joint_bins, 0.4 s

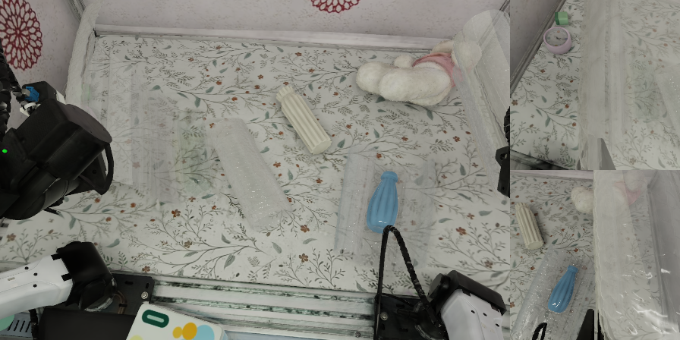R joints -28 41 63 -72 -21 -23, 181 -330 284, 73 2 -69, 6 -100 3, 4. L joints -46 39 57 -84 -36 -57, 151 290 242, 67 17 -73, 30 -95 5, 5. Camera -121 3 692, 52 4 -85, 8 -100 0

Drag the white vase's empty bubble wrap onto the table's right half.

67 141 122 125 104 85 0 128 128 128 128 128 128 0
